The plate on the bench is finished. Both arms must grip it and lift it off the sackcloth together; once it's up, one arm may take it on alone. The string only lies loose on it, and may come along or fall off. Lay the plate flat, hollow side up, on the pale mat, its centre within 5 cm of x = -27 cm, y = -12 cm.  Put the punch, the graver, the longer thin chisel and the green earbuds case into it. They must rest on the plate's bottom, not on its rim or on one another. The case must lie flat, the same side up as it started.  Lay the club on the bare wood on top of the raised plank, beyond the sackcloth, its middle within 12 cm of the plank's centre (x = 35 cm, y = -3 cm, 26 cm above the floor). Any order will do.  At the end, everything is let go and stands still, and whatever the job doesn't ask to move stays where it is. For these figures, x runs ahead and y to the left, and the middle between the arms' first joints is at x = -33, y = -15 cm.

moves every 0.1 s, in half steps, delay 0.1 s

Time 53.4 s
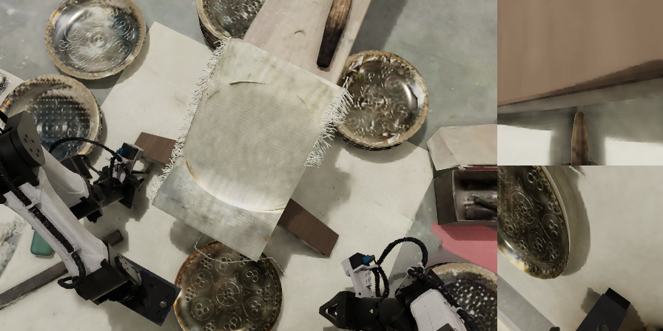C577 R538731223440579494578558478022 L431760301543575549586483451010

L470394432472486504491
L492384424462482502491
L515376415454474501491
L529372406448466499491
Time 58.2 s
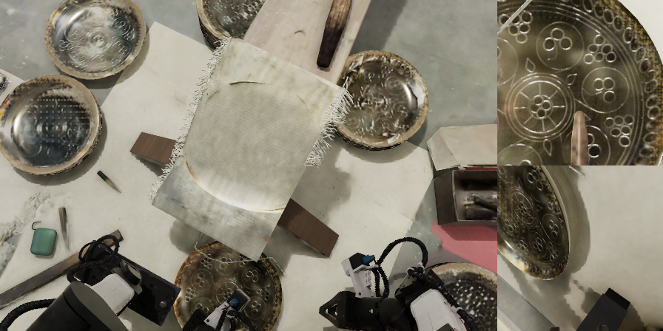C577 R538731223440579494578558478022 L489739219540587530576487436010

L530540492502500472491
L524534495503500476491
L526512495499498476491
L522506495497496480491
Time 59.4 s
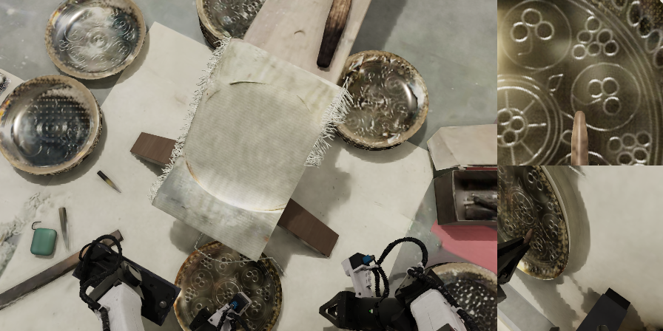C577 R538731223440579494578558478022 L491755218547582532573484433010

L512490501499494488491
L514486499499496488491
L514484501499496488491
L512486501499496490491
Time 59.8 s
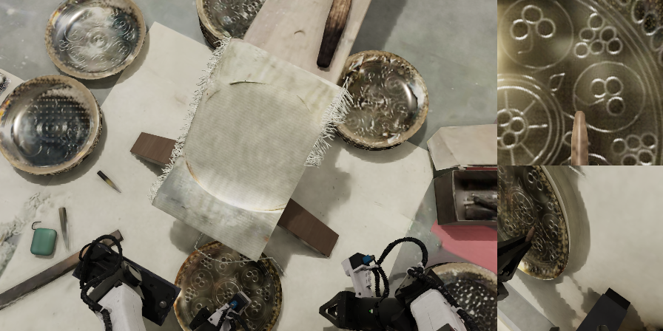C577 R538731223440579494578558478022 L491756218548582532573484433010

L510486503501494490491
L508486504502496492491
L508488502500496494491
L506492500
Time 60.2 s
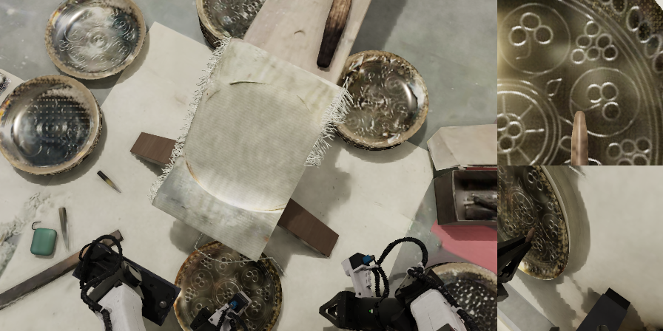C577 R538731223440579494578558478022 L492755219550580533573482434010

L504492500
L502494500
L502496500
hold
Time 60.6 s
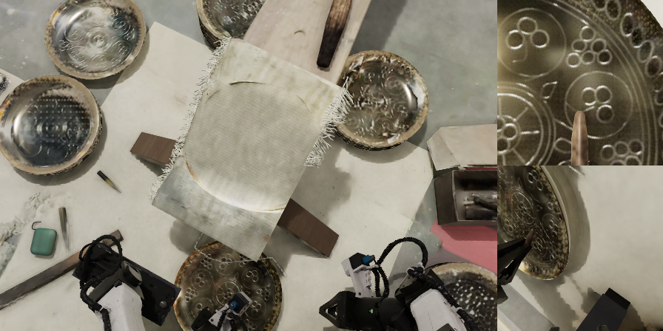C577 R538731223440579494578558478022 L493754218551580532573480435010

L496500504
L496502502
L496502502
L496502504
L496502504
L496502502
hold
L500508498500500500491
L504516496498500498491
L504522496
L502528498
L502528498
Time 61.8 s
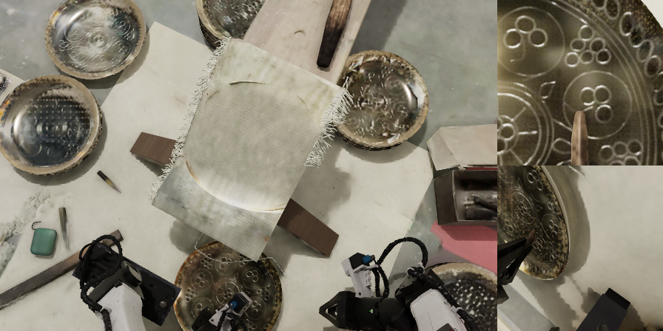C577 R538731223440579494578558478022 L493755218551580532573480435010

L504526496
L508522494
L508518492
L508514492498500498514
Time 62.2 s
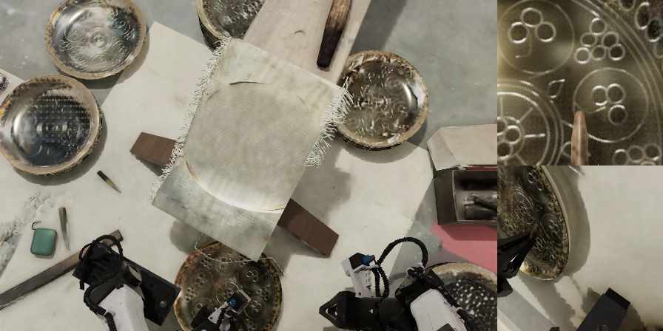C577 R538731223440579494578558478022 L492758219550580533573481434010

L507512490498500498512
L508512492498500498510
L508512492
L506512494
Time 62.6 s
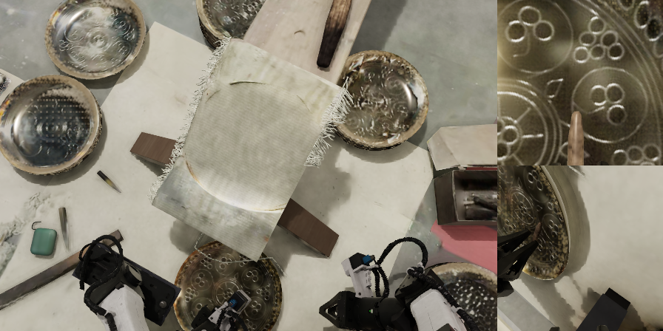C577 R538731223440579494578558478022 L492758219551580533573480435021

L508508494
L504472496
L500440500500500500500
L494404506498496504500
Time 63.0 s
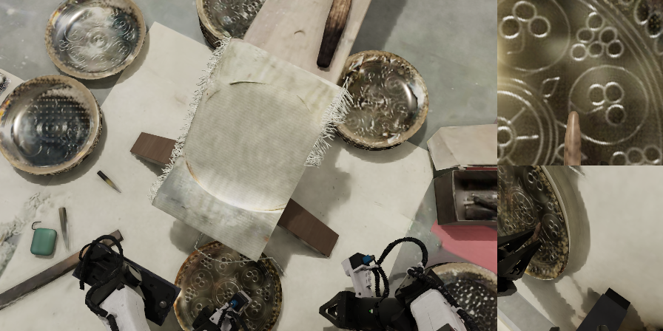C577 R538731223440579494578558478022 L493758218551580532573479435021

L487382517498490508500
L462384542499476518500
L442394567498466530500
L427402584494458538500
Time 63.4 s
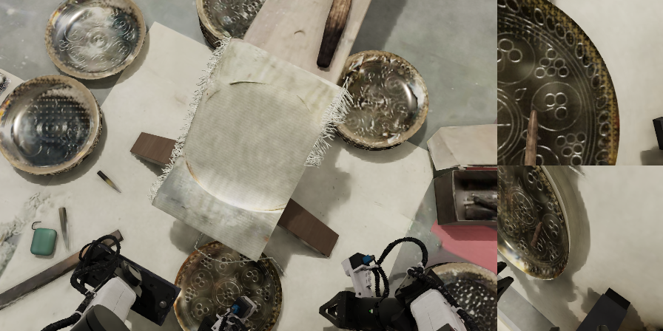C577 R538731223440579494578558478022 L496738216554579529575470441021

L423400587488454541500
L413402591486454543500
L403404594486456543500
L393408598484458543500
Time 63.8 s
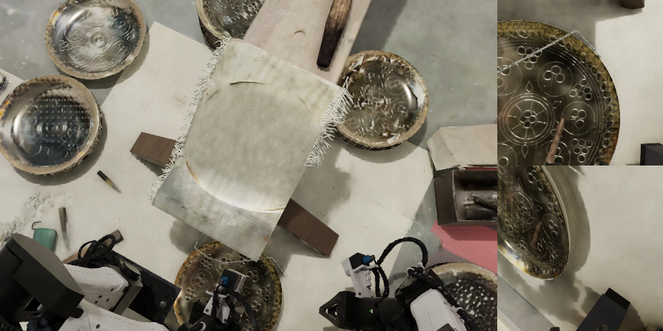C577 R538731223440579494578558478022 L492720229539586534590473465021

L389408596482458543500
L383414595482460541500
L381418587480466539500
L384436571482476535506
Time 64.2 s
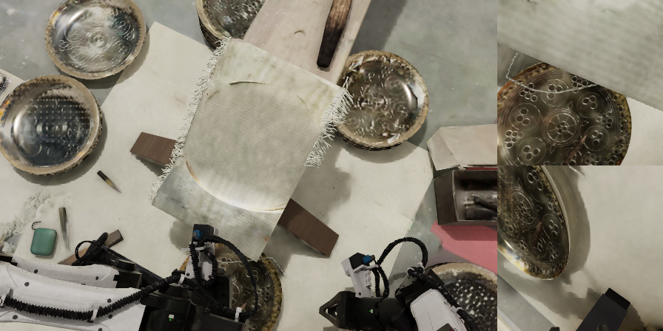C577 R538731223440579494578558478022 L482704247520591536598480497021

L393450552482484529506
L406462537481490525500
L429472520483498519500
L435474520485498513500
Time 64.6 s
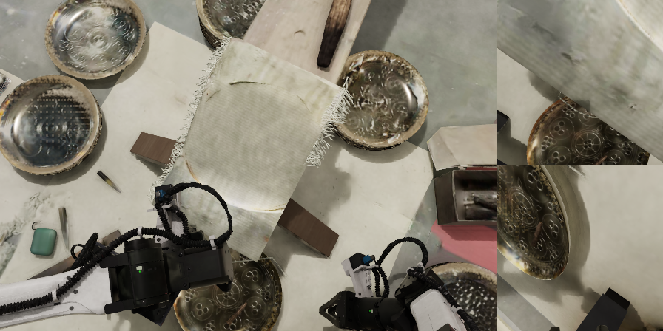C577 R538731223440579494578558478022 L469696260503594534598491518026

L435476524486496509500
L428472534486490505500
L445476521488496503500
L449482519490500501505
